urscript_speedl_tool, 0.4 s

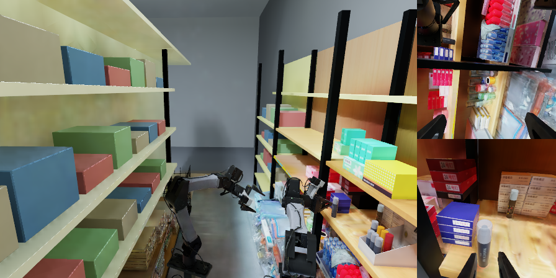R 536 495 932, 99 10 11, 11 -5 -99, 26. L 253 559 1047, 86 43 -28, -48 87 -14, 92. Camera 574, 0 21 98, 100 0 0

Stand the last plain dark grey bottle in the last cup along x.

speedl(in_tool([0.000, 0.000, 0.000, 0.00, 0.00, 0.00]), a=5) # right
rq_move(186) # right
speedl(in_tool([0.000, 0.000, 0.000, 0.00, 0.00, 0.00]), a=5) # left
rq_move(1) # left
